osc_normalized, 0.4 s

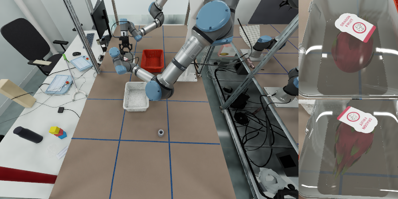R 642 -92 193, 0 44 -90, 100 1 0, 70. L 635 161 196, 1 -45 -89, -100 -2 0, 1. Camera 337 1120 1022, 3 -58 -81, -100 -3 -2

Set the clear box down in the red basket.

[-0.001, 0.004, 0.006, 0.000, 0.000, 0.000, -0.59, 0.002, 0.005, 0.006, 0.000, 0.000, 0.000, 0.99]
